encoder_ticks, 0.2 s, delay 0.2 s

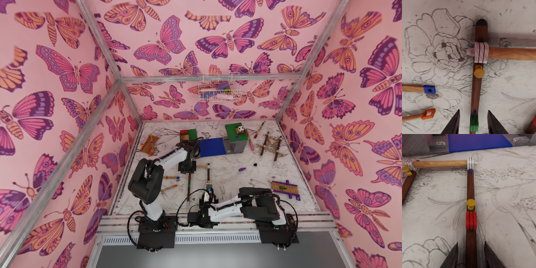R joints 89 121 67 -40 60 94, 150 35 24, 86 -4 -50, -5 -100 0, 29. L joints -30 100 68 -59 0 -30, 259 154 59, -2 0 -100, -1 -100 0, 30. Camera -121 73 886, 64 0 -77, -2 -100 -1
3066,3426,2815,1595,2734,3122,29,1705,3180,2817,1375,2050,1711,30

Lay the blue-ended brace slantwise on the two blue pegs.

3066,3426,2815,1595,2734,3122,31,1832,3094,2875,1239,2092,1573,36
